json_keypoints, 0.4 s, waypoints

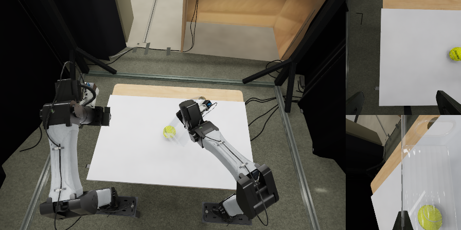R 388 -44 186, 74 20 -65, -42 -61 -67, 3. L 278 293 304, 47 -1 -88, 1 -100 1, 92. Camera -80 -20 962, 50 3 -86, 7 -100 0
{"right": {"points": [299.9, -67.8, 263.9, 393.0, -36.8, 193.9, 383.4, -50.7, 178.7]}, "left": {"points": [221.8, 293.9, 410.0, 278.8, 237.1, 304.7, 277.6, 349.3, 303.4]}}

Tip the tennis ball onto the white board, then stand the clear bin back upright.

{"right": {"points": [317.0, -114.9, 295.8, 408.9, -86.8, 223.2, 401.5, -100.9, 211.1]}, "left": {"points": [221.8, 293.9, 410.1, 278.9, 237.1, 304.9, 277.8, 349.3, 303.6]}}
